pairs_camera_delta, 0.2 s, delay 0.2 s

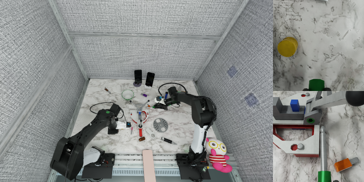R 159 131 942, -84 37 40, -6 -80 60, 13. L -141 279 800, 12 61 78, 7 78 -62, 16. Camera 882, 2 -62 -79

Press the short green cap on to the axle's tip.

R: position x=-5 y=+13 z=-2 rotation rx=-1.3 ry=-0.5 rz=-0.5 grip=-13 | L: position x=+27 y=-37 z=+18 rotation rx=+2.5 ry=+17.0 rz=-10.7 grip=-16
